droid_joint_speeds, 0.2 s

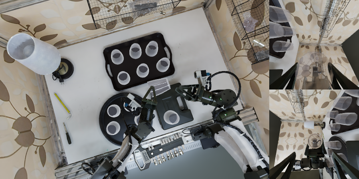R joints 4 51 25 19 -50 80, 274 -160 254, 59 80 -8, -1 -9 -100, 94. L joints -58 96 39 62 -28 -91, 311 -37 236, 87 -49 6, -3 8 100, 76. Camera 254 64 974, 11 -3 -99, -29 -96 0

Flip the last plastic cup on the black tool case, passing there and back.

[0.16, 0.20, 0.05, 0.17, 0.17, 0.03, 0.00, -0.02, 0.03, 0.01, 0.03, -0.04, -0.01, 0.63]
